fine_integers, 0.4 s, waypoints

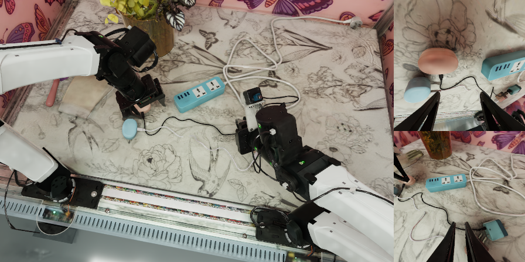R 230 -130 93, 69 42 -60, 51 -86 -3, 20. L 244 121 63, 4 -29 -96, 54 -80 26, 73. Camera -102 -69 700, 43 7 -90, 17 -98 0
23024,-13033,9278,-25102,-6648,-12532,1950,24359,12118,6338,27350,8054,-597,7315

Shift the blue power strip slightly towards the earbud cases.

24212,-21912,9818,-26997,-3202,-12985,1948,26907,9544,6870,28089,3885,1293,7360
